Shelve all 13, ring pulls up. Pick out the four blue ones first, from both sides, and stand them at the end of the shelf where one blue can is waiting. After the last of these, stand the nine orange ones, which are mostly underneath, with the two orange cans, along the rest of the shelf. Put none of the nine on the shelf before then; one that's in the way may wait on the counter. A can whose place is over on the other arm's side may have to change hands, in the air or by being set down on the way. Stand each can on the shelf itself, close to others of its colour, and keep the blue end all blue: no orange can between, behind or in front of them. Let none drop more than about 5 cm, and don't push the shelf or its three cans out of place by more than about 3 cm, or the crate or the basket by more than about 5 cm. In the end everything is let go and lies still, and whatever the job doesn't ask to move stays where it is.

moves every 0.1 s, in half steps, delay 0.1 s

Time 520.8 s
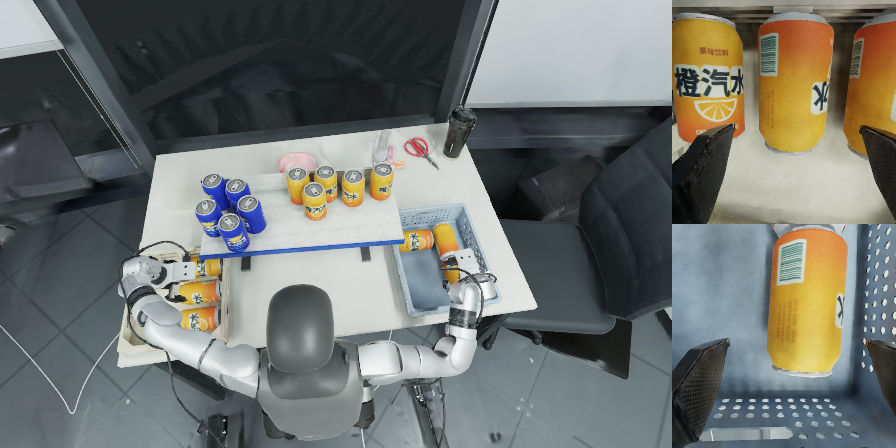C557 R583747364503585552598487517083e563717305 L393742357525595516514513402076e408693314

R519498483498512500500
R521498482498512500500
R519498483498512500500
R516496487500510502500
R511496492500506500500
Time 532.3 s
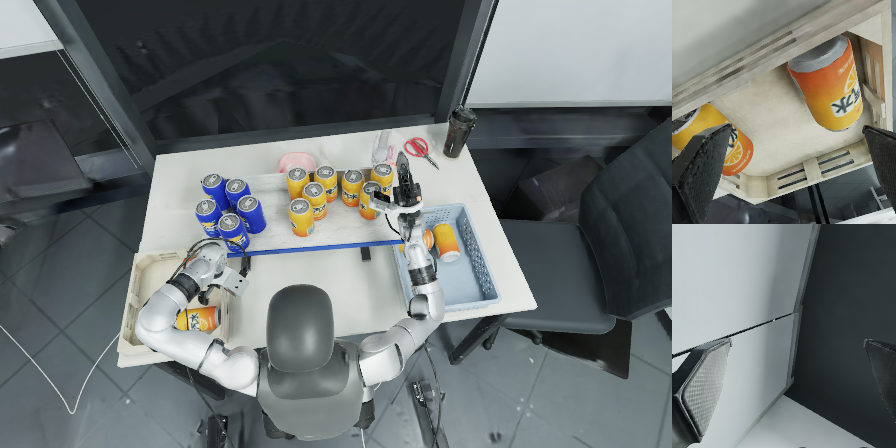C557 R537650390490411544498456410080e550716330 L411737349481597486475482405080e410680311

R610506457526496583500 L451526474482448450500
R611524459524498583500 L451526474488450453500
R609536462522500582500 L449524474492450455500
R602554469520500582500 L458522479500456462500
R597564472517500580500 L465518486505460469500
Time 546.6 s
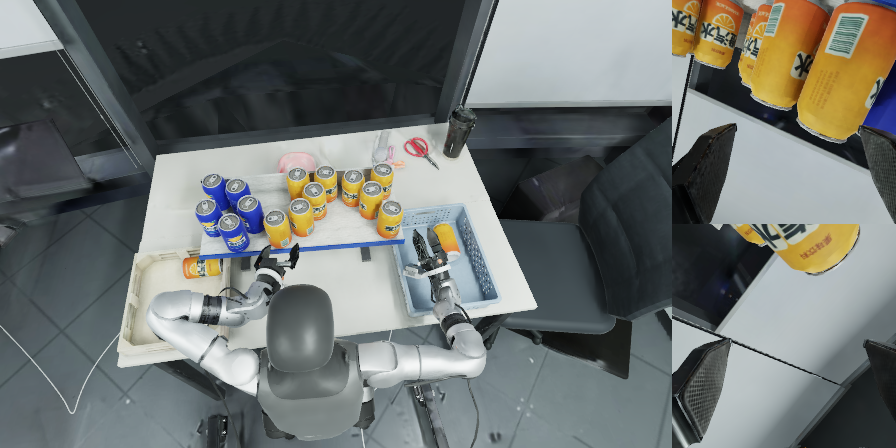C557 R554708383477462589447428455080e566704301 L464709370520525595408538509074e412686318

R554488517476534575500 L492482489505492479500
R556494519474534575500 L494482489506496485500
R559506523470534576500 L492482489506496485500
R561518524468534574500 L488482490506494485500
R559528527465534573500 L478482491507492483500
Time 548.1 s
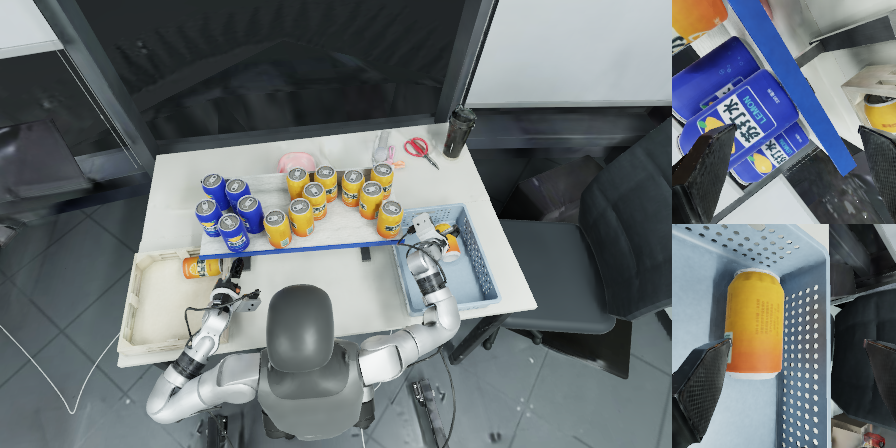C557 R575740393546564562576435511080e557712324 L422730365499539592453581465074e407719280

R513544492488518510500 L376556496483470456500e503498483
R512518500496508501500 L384558495480468455500
R507506503 L391558494478468453500
R505496503 L413550500476468455500
R503496504 L430546506475468458500
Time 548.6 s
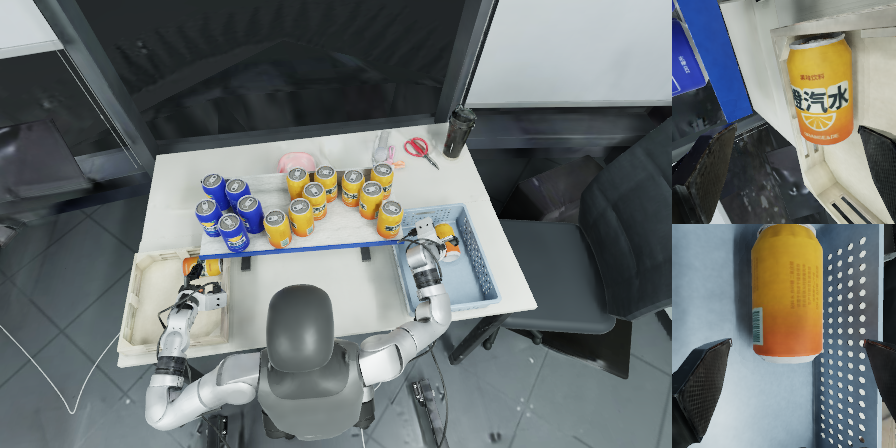C557 R576746392546570554580441508080e554714327 L397742365491552585492584447074e407718279

R503494504 L465542510481478471500
R503494504 L488538510487488484500
R500496502 L503526506493496495500
L504514499
L503506495
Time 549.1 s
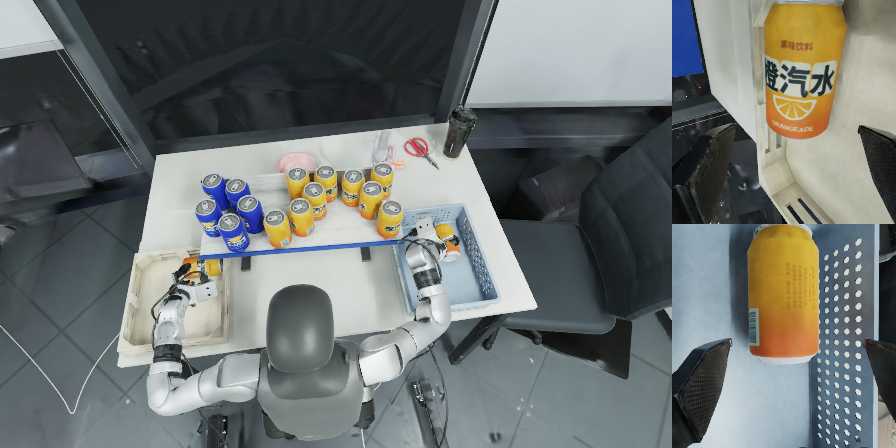C557 R577745392547569555579439508080e554714327 L393748367490560579509580441074e406719285

L504502497
L504502497
L504502497
L504500497
hold
hold
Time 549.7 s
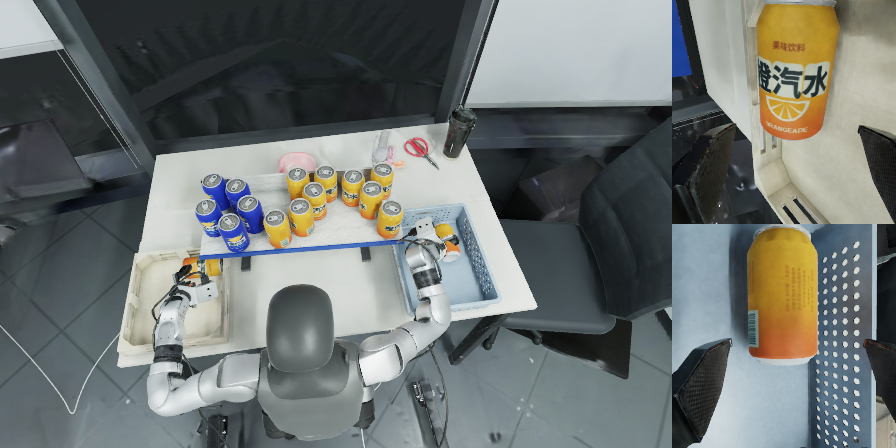C557 R576745392548569555579439508080e554714327 L393748367490561579508579440074e406719285

hold
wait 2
R504506510 L498508511
R507510519 L495520519502500500500
R512532535 L488540538
R515550542 L482556552
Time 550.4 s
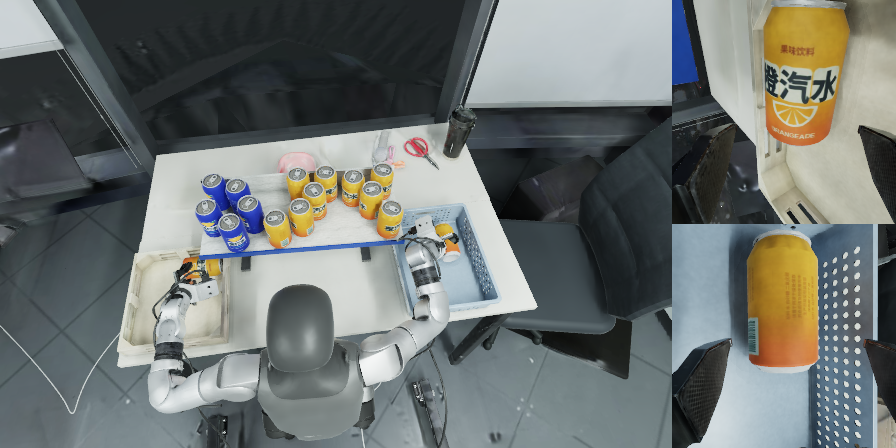C557 R577747395547569555579439507080e552714329 L392749371490559580509581442074e407720289

R521558539 L485558553
R529554528495500497500 L489560544492498501500
R536548510495498497500 L499548531492500501500
R540544499 L504534526494500501500
R536532494 L506520513496502501466
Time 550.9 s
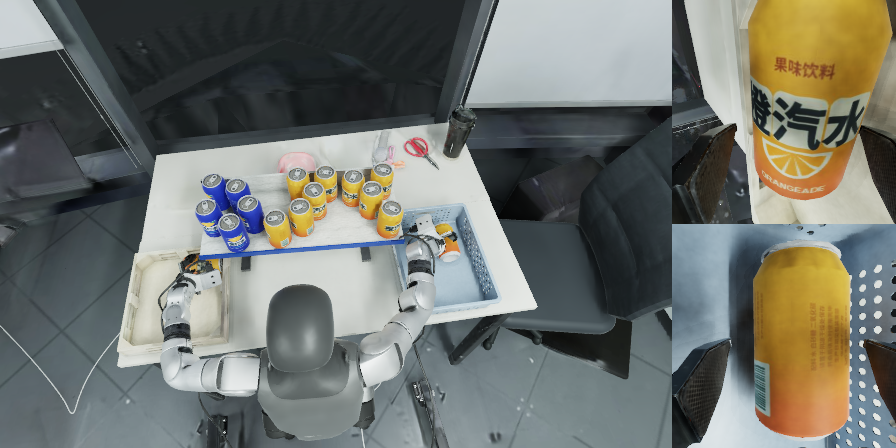C557 R582758401547569554579440508080e545714335 L390757381489560580509580441074e409723300

R522522496 L505512507498502500466
R513512496500498498460 L505502503500502500475
R506506497498498498460 L507502503498500500474
R502500500500498498472 L507502503498500500474
R502500500500498498474 L507502503
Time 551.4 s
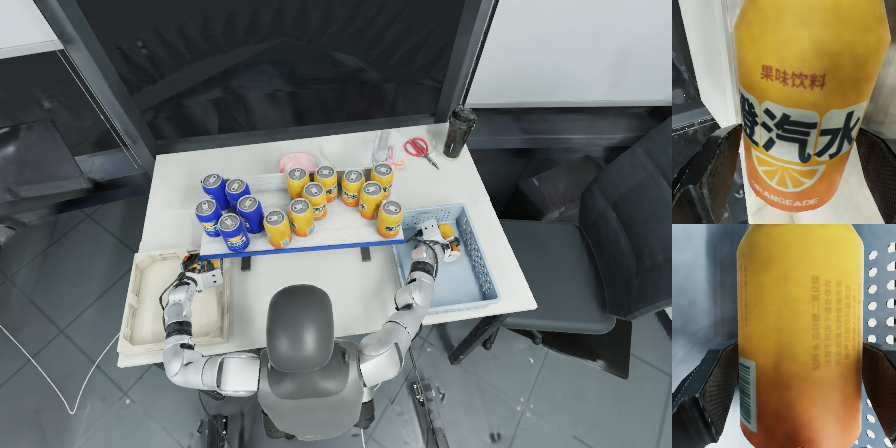C557 R584761400547569554579440508066e543714337 L390758382489560579509580440066e409724301

R500500500500498498474 L507504503
R502500500500500498474 L506504501
L504502501
L504502501
L504502499
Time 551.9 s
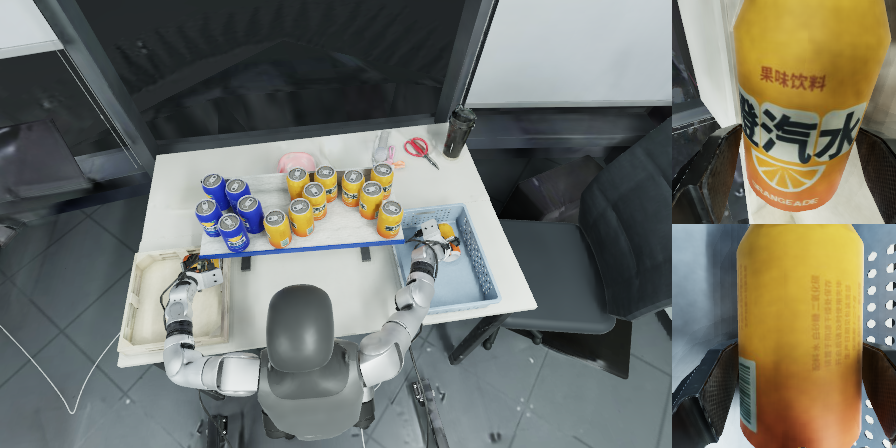C557 R584761400547569555579439509066e543714336 L390758382489560579509580440066e409724301

L504502499
L504502499
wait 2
L499494492
L494484487502500500490
L483460468
L468438455
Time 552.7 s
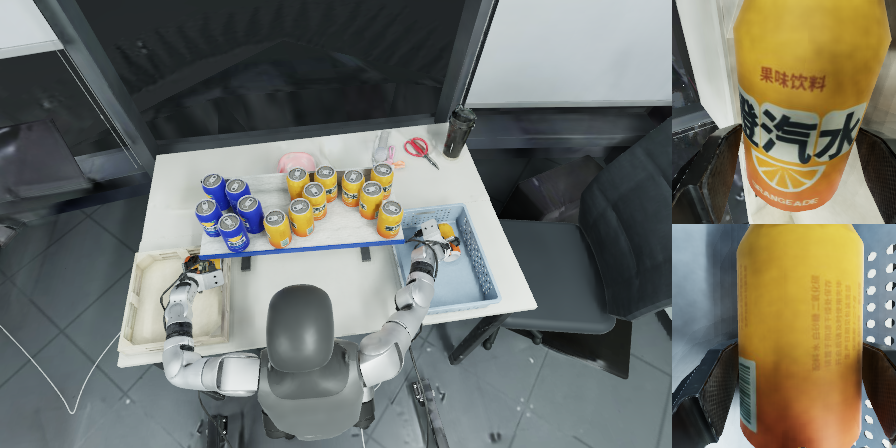C557 R584761400548569555578439509066e543714337 L391758379491562578507578438066e408722298

L463418451515504493490
L471400462528514485490
L492406477537522478490
L506420485538524473490
L524434486537526467490
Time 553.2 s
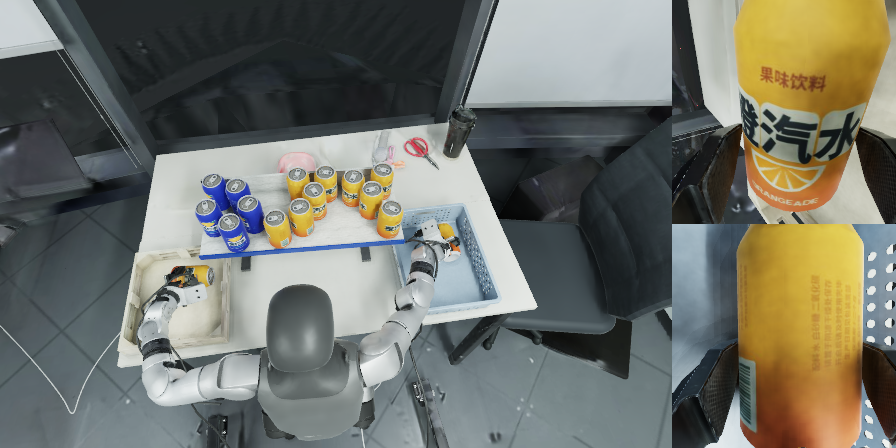C557 R584761400548569555578439509066e543714337 L389749368507557582510582443066e405718289

L531440481537526465490
L549444476536530460490
L564444471535532454490
L576442471532534448490
L583442472528534447490
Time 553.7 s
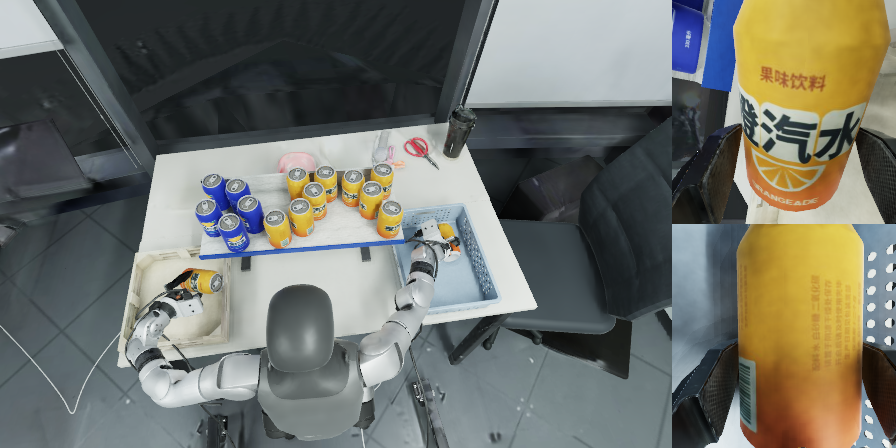C557 R584761400548569555578439509066e543714337 L402743361542534584524585454066e406720288

L583440474522530450490
L582440478518526450490
L590436481512526451490
L595432484508524448490
L601426485502522449490
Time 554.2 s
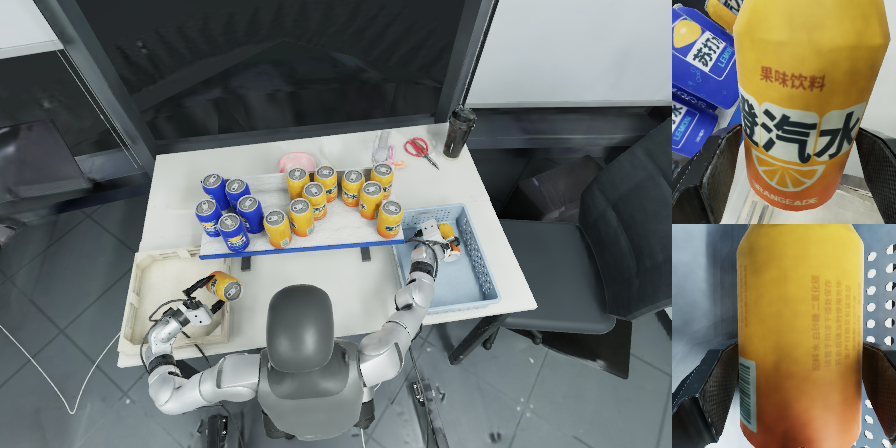C557 R584761400548569555578439509066e543714337 L423735355568509573543576451066e407722285

L606420488497520448490
L609416496492516451490
L611416500488514453490
L612418506485508458490
L613420510481504459490
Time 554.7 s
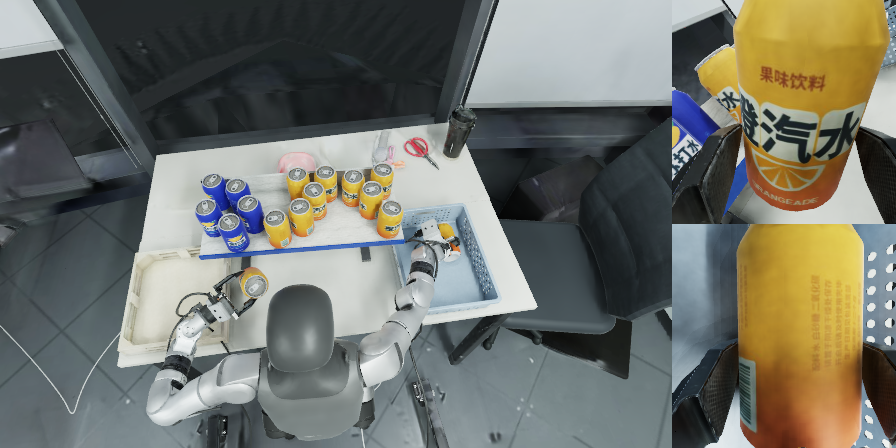C557 R584761400548569555578439509066e543714337 L448720353577489563557555439066e407719282

L609426518480496465490
L606432525478492467490
L597446533475486474490
L589458536474482478490
L580476543473476482490
